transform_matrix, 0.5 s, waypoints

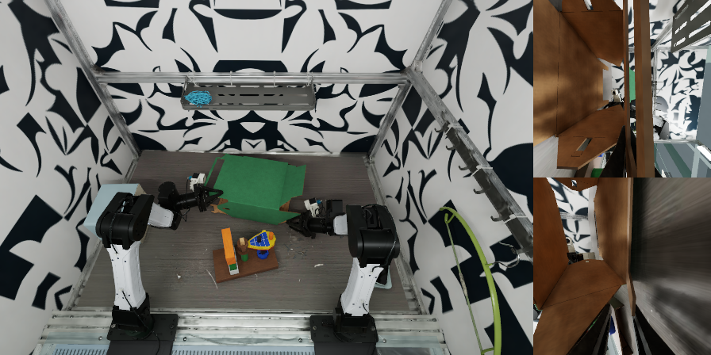R 349 -162 39, 26 86 -43, -8 -42 -90, 26. L 429 111 127, 31 -95 -2, -1 -3 100, 2. Camera -114 -63 914, 62 0 -78, 1 -100 1
right matrix: 0.961 -0.085 0.265 0.349 -0.275 -0.423 0.863 -0.162 0.039 -0.902 -0.430 0.039; gripper: 0.026
left matrix: 0.952 -0.005 0.306 0.429 0.306 -0.026 -0.952 0.111 0.013 1.000 -0.023 0.127; gripper: 0.002

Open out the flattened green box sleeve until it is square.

right matrix: 0.955 -0.091 0.284 0.352 -0.294 -0.435 0.851 -0.165 0.046 -0.896 -0.442 0.040
left matrix: 0.958 -0.015 0.286 0.425 0.286 -0.026 -0.958 0.110 0.021 1.000 -0.021 0.126; gripper: 0.000
